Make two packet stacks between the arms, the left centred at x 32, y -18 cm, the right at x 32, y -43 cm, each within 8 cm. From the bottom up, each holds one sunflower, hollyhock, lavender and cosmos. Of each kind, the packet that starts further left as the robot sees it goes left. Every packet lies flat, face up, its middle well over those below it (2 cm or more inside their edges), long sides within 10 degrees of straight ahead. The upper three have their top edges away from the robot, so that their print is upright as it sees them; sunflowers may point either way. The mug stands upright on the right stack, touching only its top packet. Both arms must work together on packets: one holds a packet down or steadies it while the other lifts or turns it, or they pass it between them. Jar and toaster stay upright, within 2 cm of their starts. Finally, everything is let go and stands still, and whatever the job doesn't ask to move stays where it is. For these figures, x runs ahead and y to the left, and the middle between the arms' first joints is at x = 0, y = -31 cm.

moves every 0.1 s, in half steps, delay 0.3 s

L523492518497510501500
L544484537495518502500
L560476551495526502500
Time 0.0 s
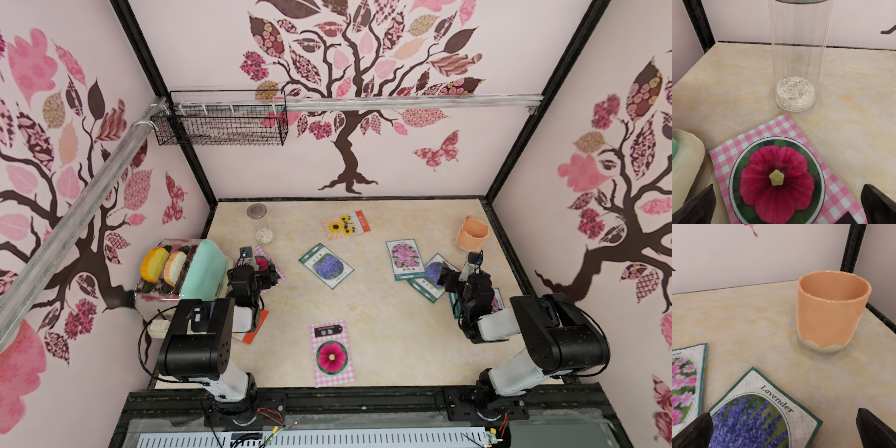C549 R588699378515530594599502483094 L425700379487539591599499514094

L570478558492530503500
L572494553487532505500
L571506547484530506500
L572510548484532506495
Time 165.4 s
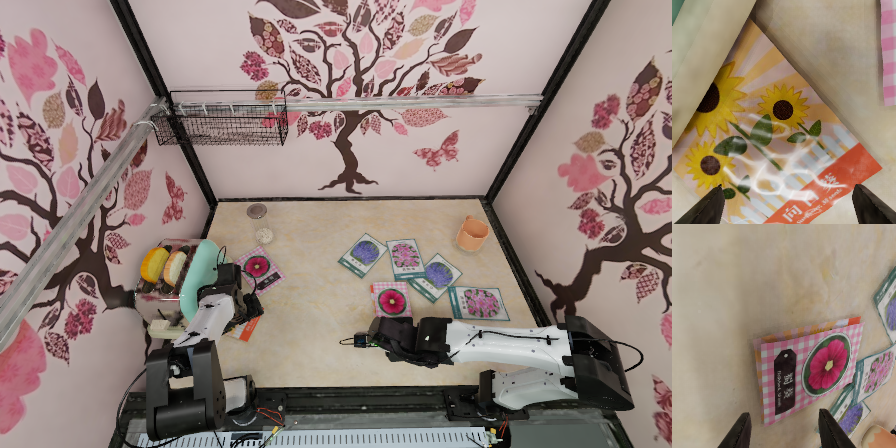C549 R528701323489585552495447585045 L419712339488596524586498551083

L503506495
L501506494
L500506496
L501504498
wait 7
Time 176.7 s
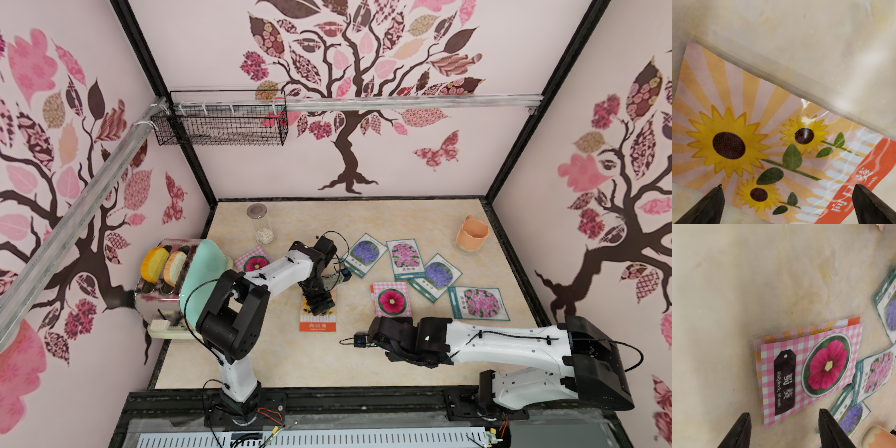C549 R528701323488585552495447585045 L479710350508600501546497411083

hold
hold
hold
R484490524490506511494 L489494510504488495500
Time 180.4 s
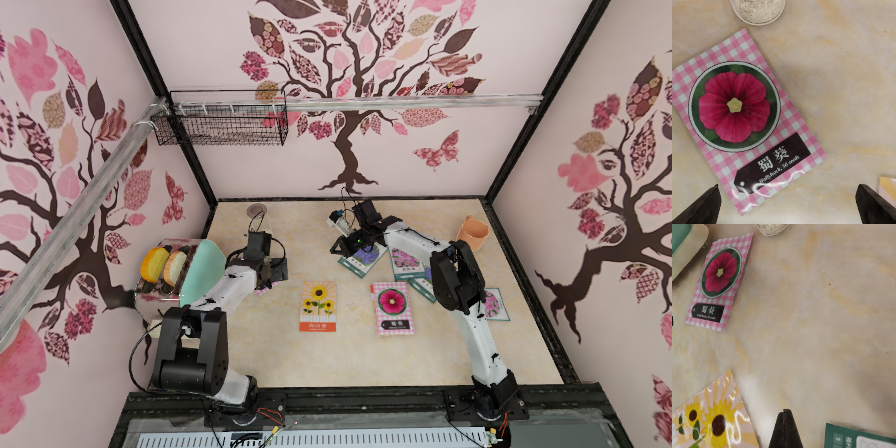C549 R484701390426567508547542577000 L436700373494584553599496517087

R492504507497500505500 L425528537522440495500
R493506505497498505500 L425530535522440495500
R493506505497498505500 L427530532522442495500
R493506505 L441524525519454498500
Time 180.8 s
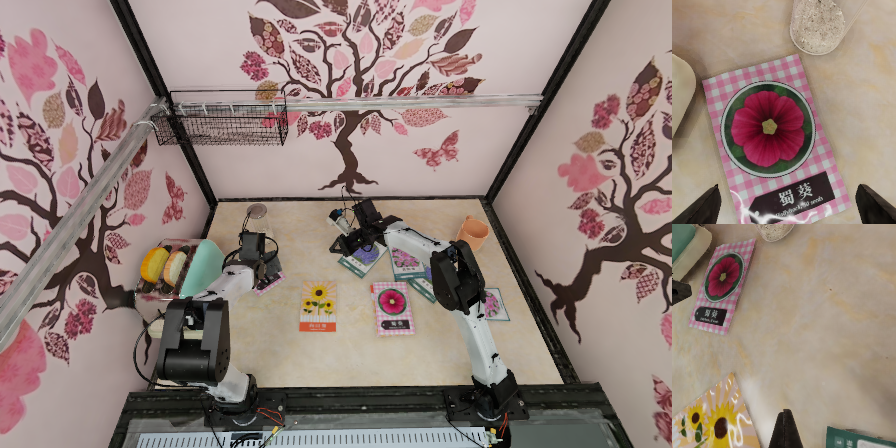C549 R484700391425566509547543578000 L428702378484580557591490540087

R493506505 L456526517513468500500
R493506505 L469530509510480503500
R493506505 L476536504507486503500
R495506506 L476540499504488506500
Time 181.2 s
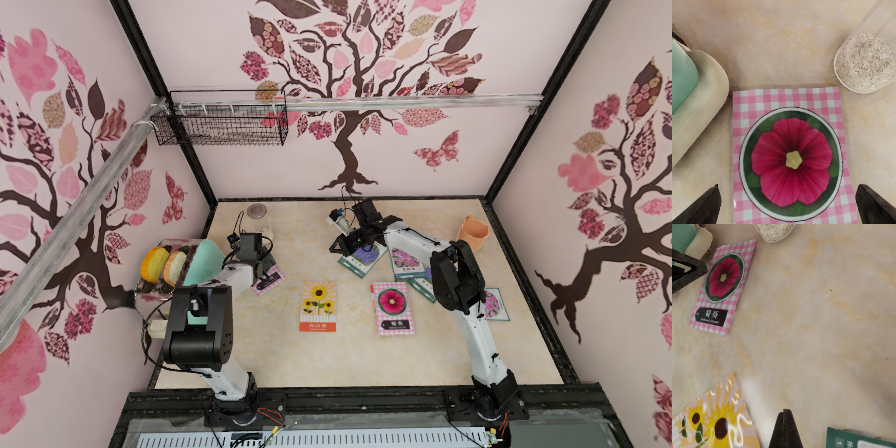C549 R484700391425566509547543578000 L420705382474577558579483558087

R497504507 L477534498502488505500
R500502504 L478530500504490506500
R498498504 L479530499504490506500
R498498504 L479534497502490505500
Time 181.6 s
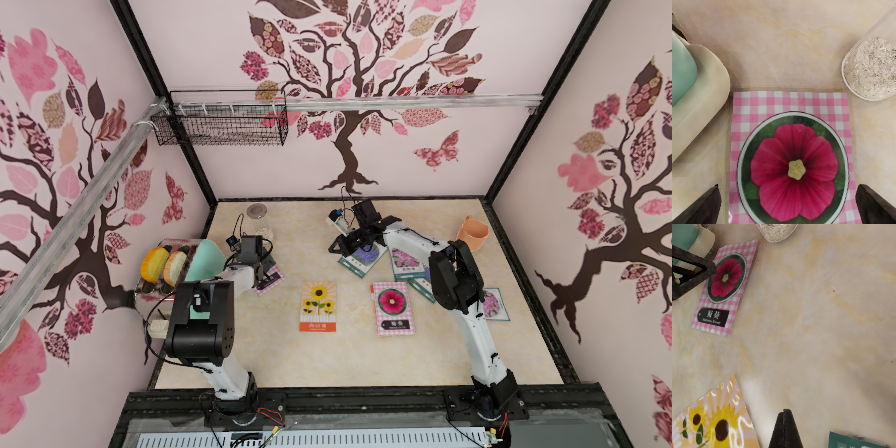C549 R483701391424565507545544577000 L420709382473576559577481560087

R498498504 L479532497502490505500
L479528497502490505500
L479522497502492505500
R498498504 L480520495499492506500
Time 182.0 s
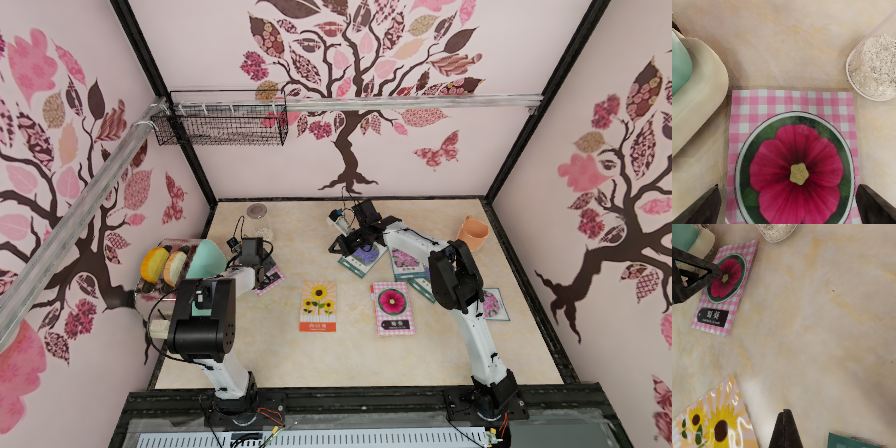C549 R483701391424565507545545577000 L420711383472576559577481561087

L480520495499492506500
L481520493499492506500
L481520493499492506500
L481520493499492506500
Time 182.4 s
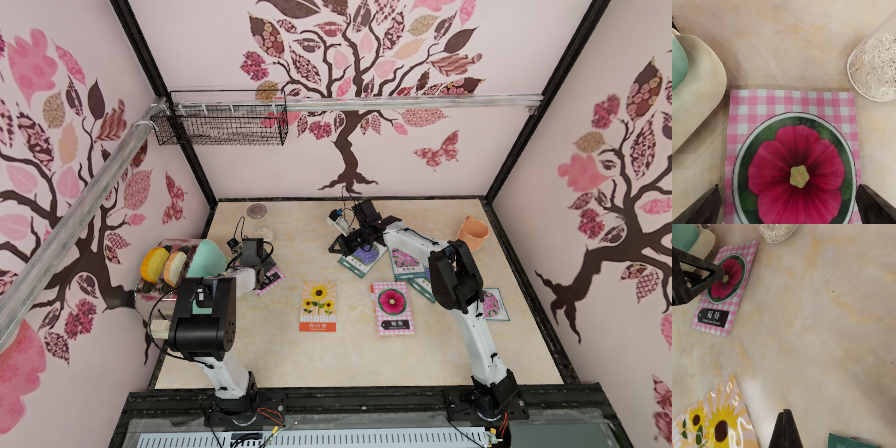C549 R483701391424565507545545577000 L420711383472575560577480561087

L481520493499492506500
L481520493499492506500
L483518494500492504500
L486510498501494503500
L490500502
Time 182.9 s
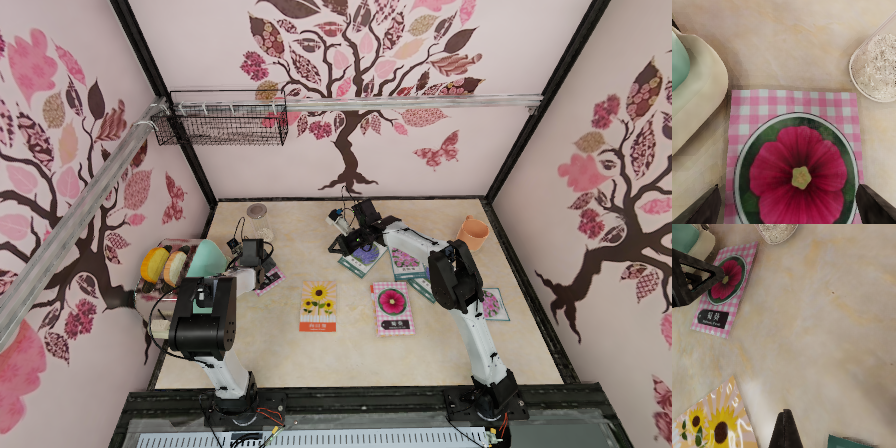C549 R483701391424564507545545577000 L419712383471575559577481561087

L495498502
L496498500
L496500500
hold
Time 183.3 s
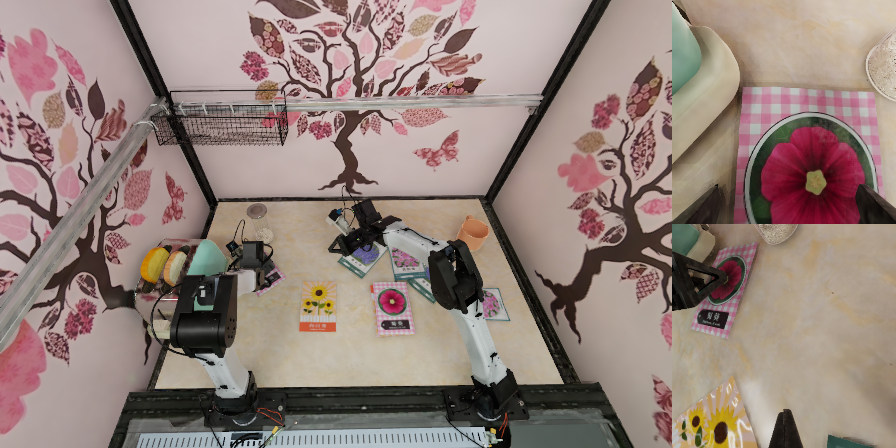C549 R483701391424564507545545577000 L418714382469575559576482563087

hold
hold
hold
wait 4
L498506504
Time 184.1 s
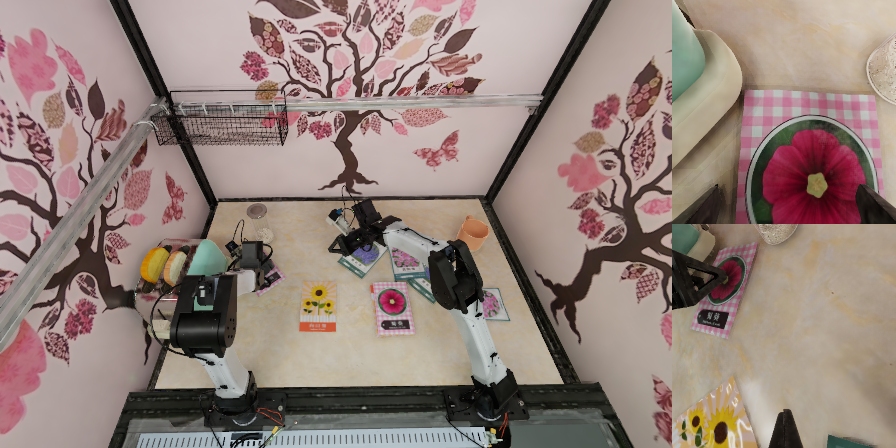C549 R483701391424564507545545577000 L417714382468574559575482563087

L497512507
L506514512
L516514517
L540514519496498498500
L562514519495492497500
L581514521494492495500
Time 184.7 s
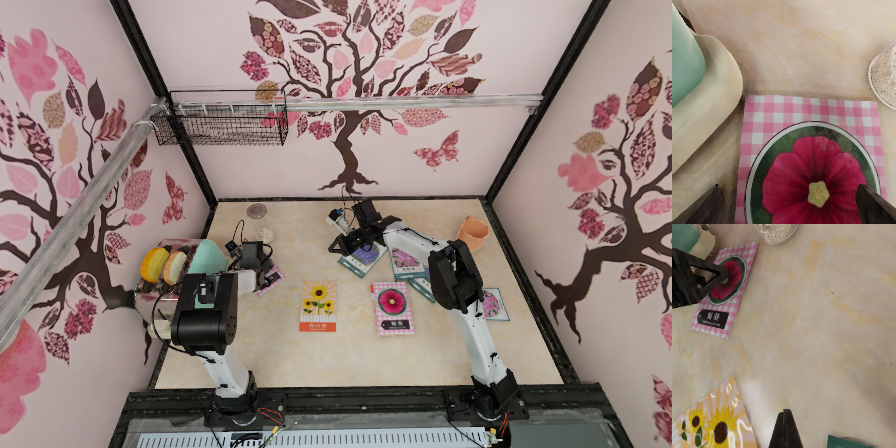C549 R483701391424564507545545577000 L416714384467573560575482564087

L586514519495494493500
L575514518492498494500
L569514518492502494500
L565514522491510496500
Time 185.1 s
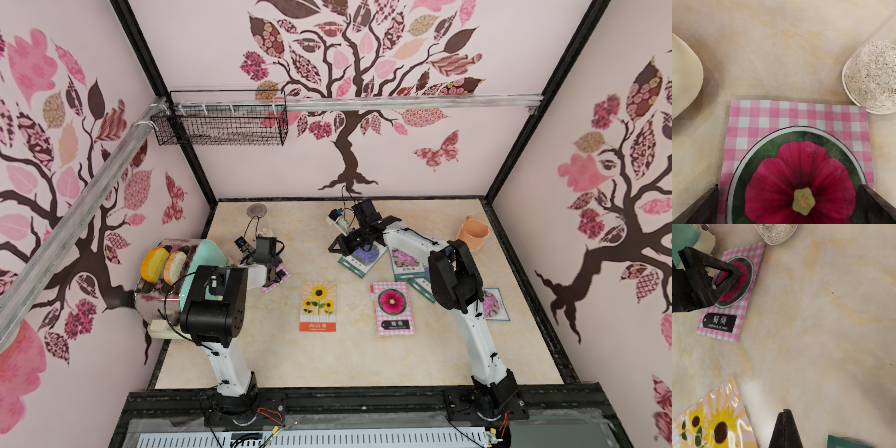C549 R483701391424564507545545577000 L424714389463571560573482566087

L567514526491518496500
L569514531491524496500
L573514533489530495500
L579514534489536495500
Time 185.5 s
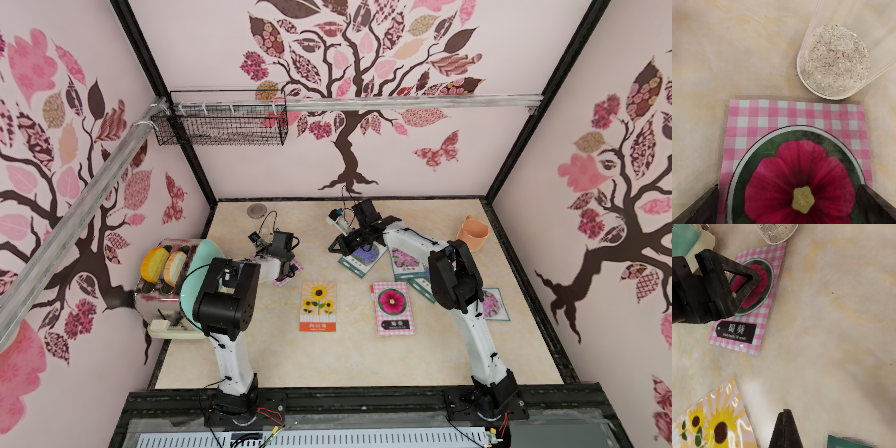C549 R483701391424564507545545577000 L433714394464571560573481565087

L582514533490542497500
L585514532490546497500
L586512533490550497500
L573510524491540496500
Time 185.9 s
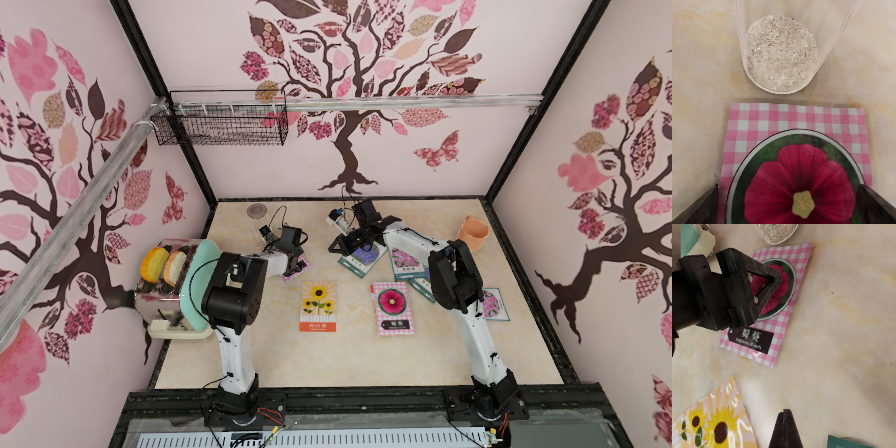C549 R483701391424564507545545577000 L441714400470571563579481558087

L559508515492530494500
L539496501494522495500
L526486492494516495500
L513468473494514495500
